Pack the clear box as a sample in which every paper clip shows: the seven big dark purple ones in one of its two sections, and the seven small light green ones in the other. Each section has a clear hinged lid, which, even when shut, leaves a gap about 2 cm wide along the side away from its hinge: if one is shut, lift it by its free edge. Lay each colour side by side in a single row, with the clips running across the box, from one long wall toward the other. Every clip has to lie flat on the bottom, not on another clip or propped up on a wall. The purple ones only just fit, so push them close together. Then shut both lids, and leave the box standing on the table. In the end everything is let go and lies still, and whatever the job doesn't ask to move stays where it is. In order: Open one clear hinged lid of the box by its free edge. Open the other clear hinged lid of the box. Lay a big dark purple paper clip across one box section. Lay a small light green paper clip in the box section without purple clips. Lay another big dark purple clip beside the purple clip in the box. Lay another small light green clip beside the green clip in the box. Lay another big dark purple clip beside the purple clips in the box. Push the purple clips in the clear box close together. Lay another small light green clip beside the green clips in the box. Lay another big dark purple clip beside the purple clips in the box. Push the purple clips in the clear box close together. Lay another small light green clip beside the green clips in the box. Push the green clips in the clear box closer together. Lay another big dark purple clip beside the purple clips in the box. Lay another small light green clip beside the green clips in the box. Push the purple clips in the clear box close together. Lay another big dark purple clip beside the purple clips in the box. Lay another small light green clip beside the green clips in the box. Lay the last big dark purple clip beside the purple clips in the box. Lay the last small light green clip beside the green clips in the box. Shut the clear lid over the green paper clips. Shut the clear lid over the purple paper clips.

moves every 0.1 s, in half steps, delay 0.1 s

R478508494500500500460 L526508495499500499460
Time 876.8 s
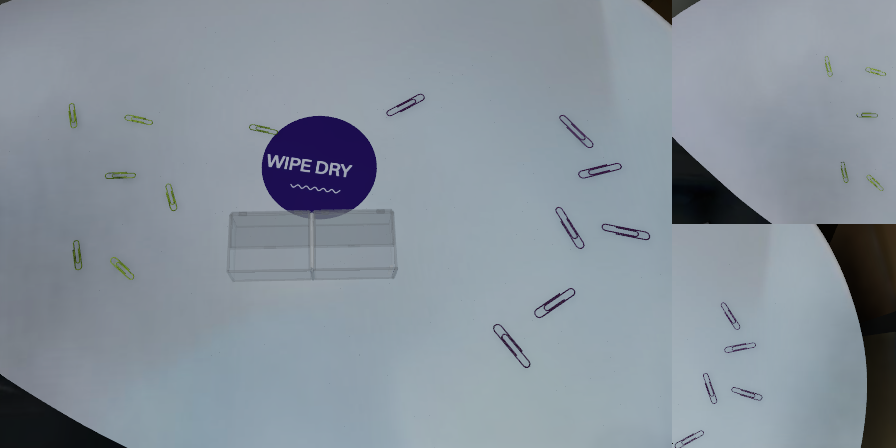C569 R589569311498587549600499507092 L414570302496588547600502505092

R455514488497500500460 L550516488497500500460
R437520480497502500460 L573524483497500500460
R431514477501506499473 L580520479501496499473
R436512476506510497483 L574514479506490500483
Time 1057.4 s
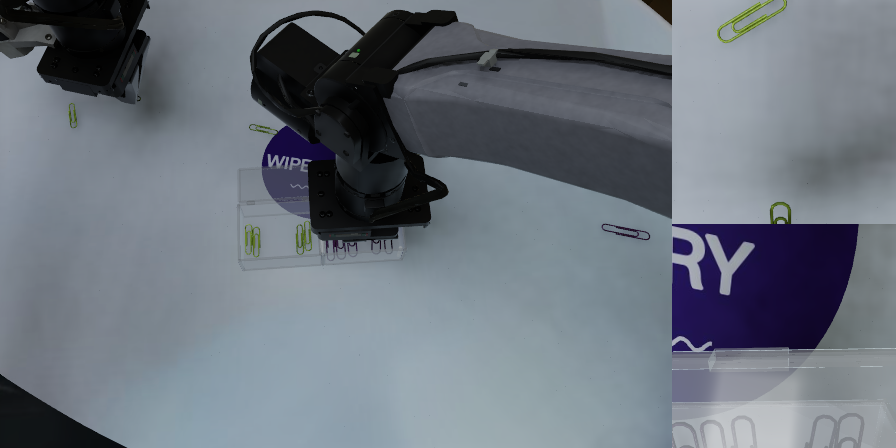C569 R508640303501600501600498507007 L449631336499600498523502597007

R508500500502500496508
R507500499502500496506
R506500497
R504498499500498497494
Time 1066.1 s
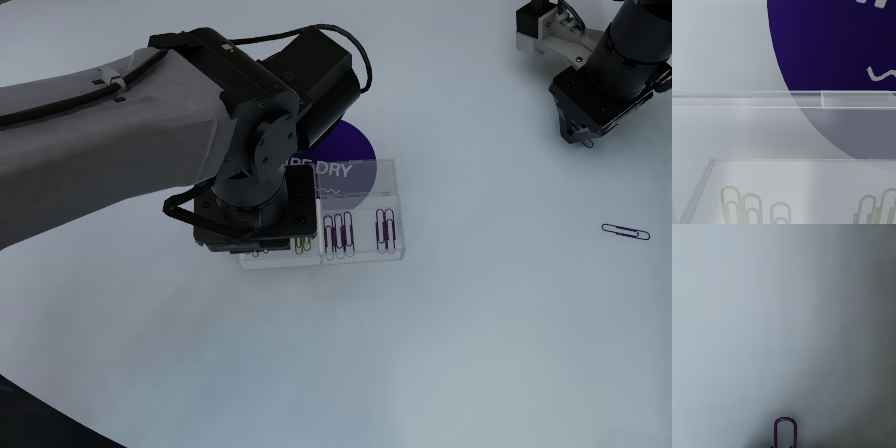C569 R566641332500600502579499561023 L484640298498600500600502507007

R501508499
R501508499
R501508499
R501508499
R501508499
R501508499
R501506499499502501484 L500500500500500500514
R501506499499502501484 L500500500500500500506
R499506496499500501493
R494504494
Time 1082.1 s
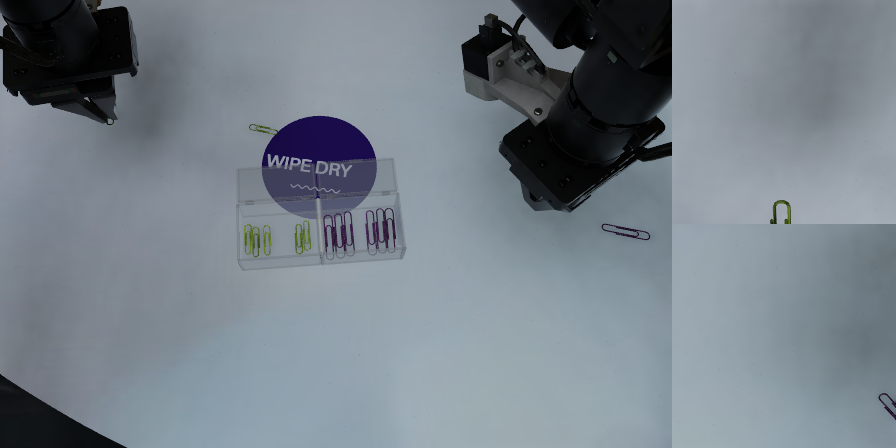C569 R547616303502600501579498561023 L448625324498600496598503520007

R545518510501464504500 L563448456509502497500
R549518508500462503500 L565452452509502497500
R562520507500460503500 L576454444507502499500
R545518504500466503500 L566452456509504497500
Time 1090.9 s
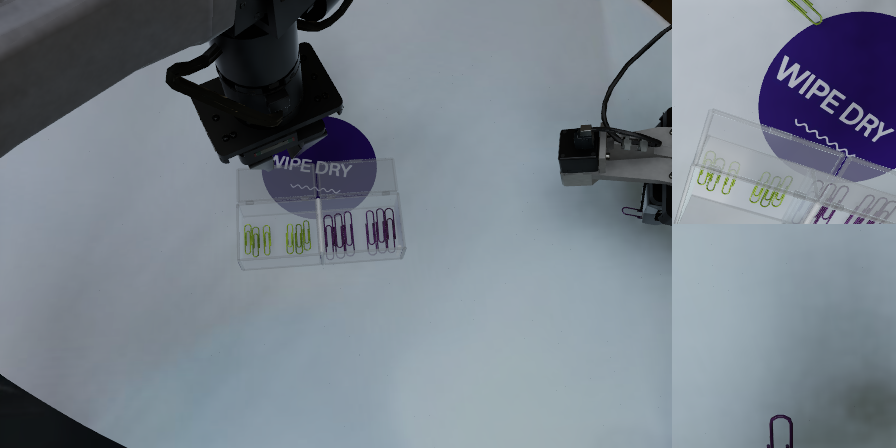C569 R576630303498600501520499598009 L489621314500600501588500547022

L488490548494442503500
L486492544494442503500
L485492542494442503500
L486500541493442504500
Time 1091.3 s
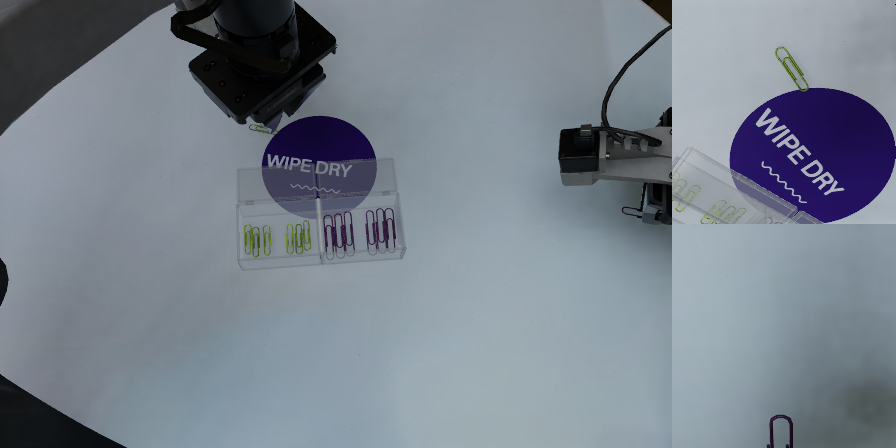C569 R576630303498600501520499598009 L488621324500600501571499570022

L488508539493444504500
L490508521493458504500
L488516508493462504500
L490518501493466504500
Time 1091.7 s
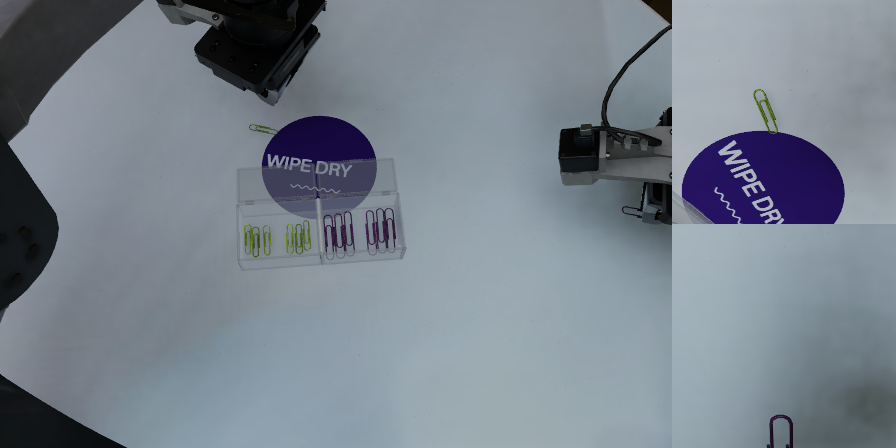C569 R576629303498600501520499598009 L487623332500600501552499586022

L494520506494468503500
L496520507496474504500
L497516506499476501500
L501512504500476500500
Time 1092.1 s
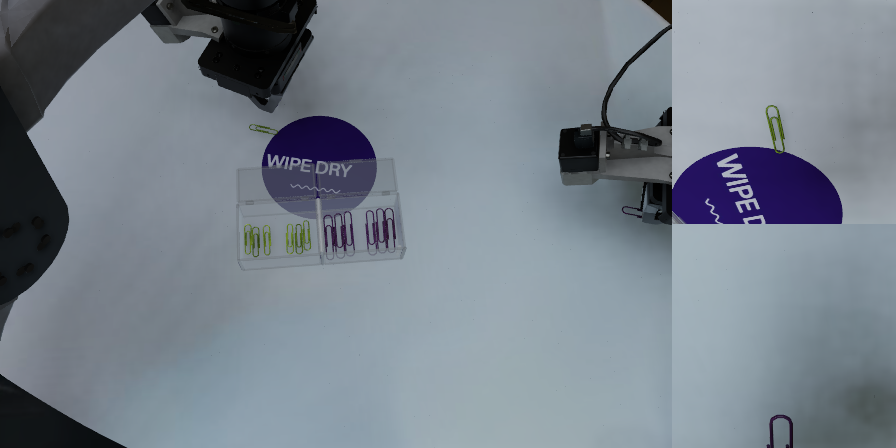C569 R576629303498600501521499598009 L486627332498600498539503592022

L501512504503476500500
L500516503500476500500
L499518501500476500500
L501512504501482501500
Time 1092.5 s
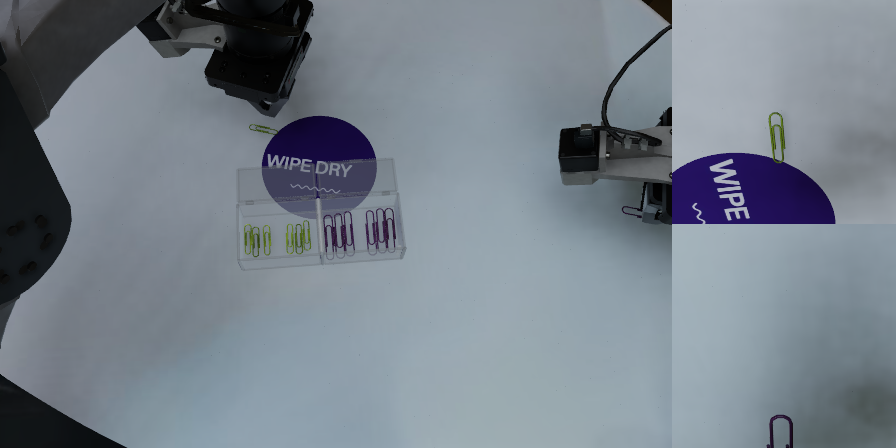C569 R576629303498600501521499598009 L486629333499600498529503596022

L501510501500488500500
L501504501500492500500
L500504500
L499506499
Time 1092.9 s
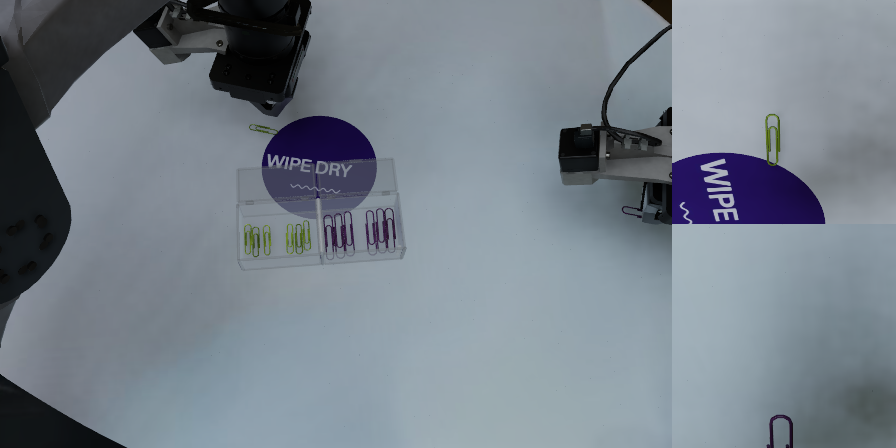C569 R576629303498600501521499598009 L486629333499600498523502597022

L499506499
L499504499
L499504499
L499504499
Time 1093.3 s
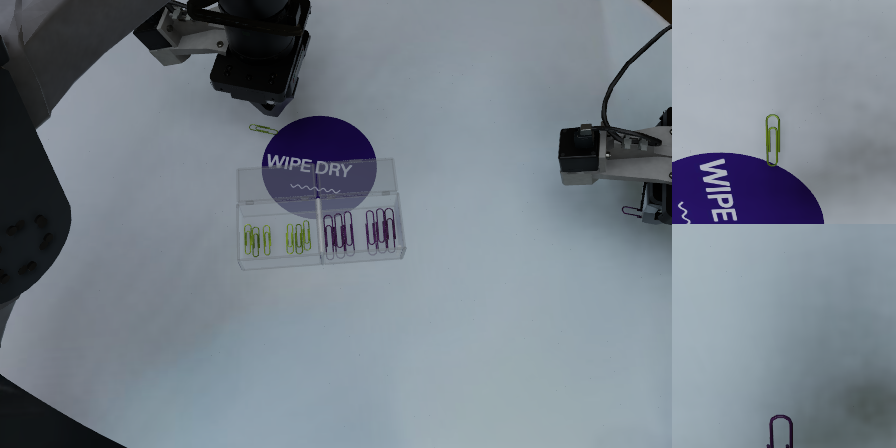C569 R576630303498600501521499598009 L486630333499600498522502598022

hold
L499504499
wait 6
L493512498
L487526498
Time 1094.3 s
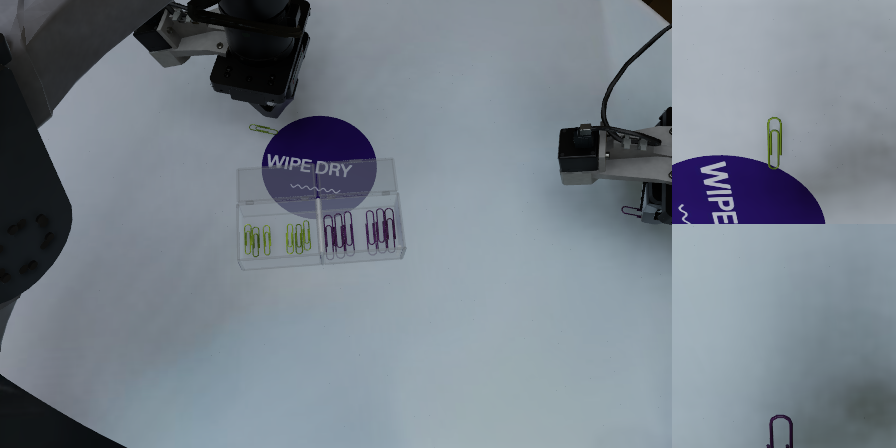C569 R576630303498600501521499598009 L486630333499600498522503598022

L487536501503502500500
L494528511506504497500
L502512517510504496500
L507506519510506496500
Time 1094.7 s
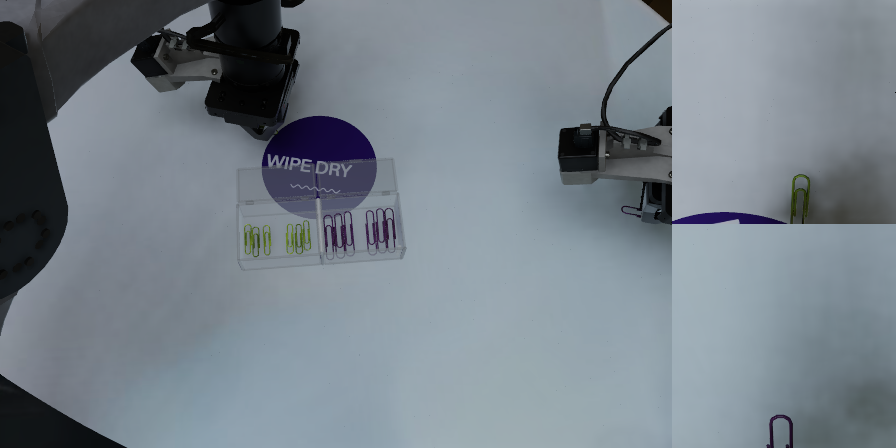C569 R576630304498600501521499598009 L483638331497600494520507598022

L505508514507506496500
L504508510506504497500
L503510509506504497500
L503512506504504499500
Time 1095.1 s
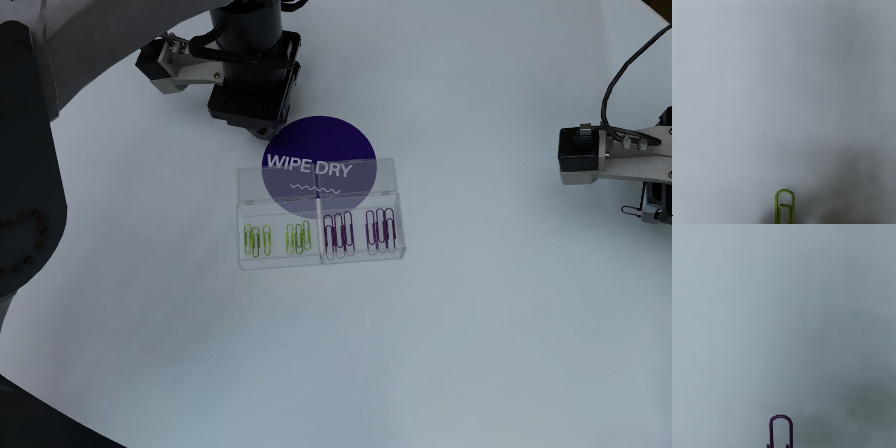C569 R576630304498600501521499598009 L483641332498600496521504598022

L504512507504504499500
L504512507504504499500
L504512507504504499500
L504512507504504499500
L503512506
L503510506
L503512506
L503510506
L503512506
L503512506
L503510506
L503512506
L503512506
L503512506
L503510506
L503514506
L503516506
L503516506
L503516506
L503512506504504499485
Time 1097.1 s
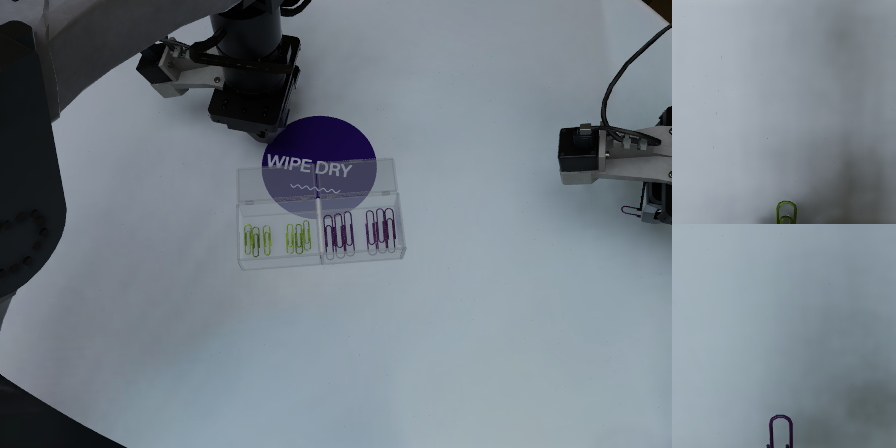C569 R576630304498600501521499598009 L483642332498600496521504598022

L503508506503504500485
L503508500501504499493
L500508494
L500494494
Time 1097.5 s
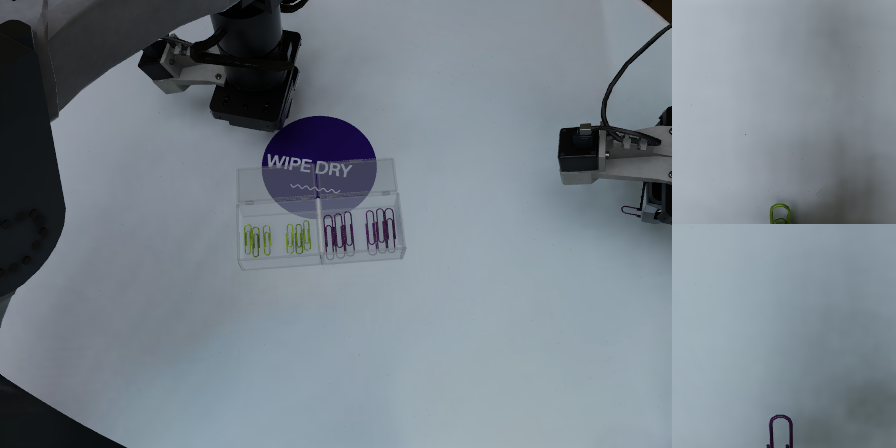C569 R576630304498600501521499598009 L484642334499600499521501598007

L500478494
L502446493499504501506
L502414493
L502380484500522500500
L502364470499538501500
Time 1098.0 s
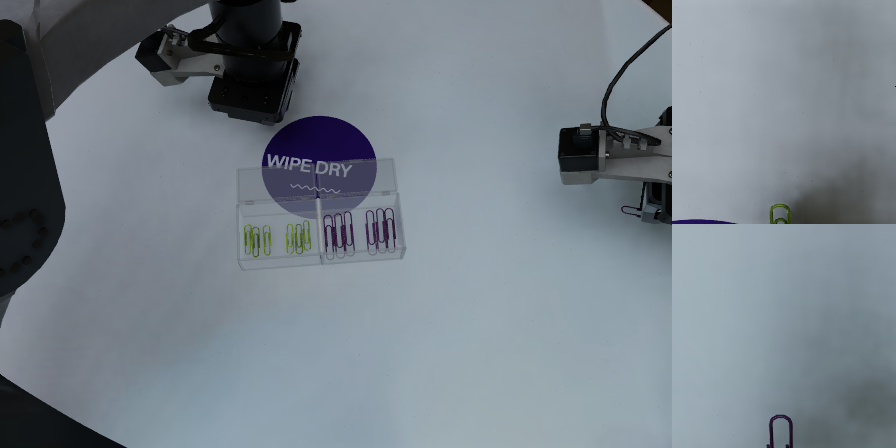C569 R576630304498600501521499598009 L484637335499600499521501598007

L500374442496550501500
L503376428499558501500
L506398420500562500500
L512422414501566499500
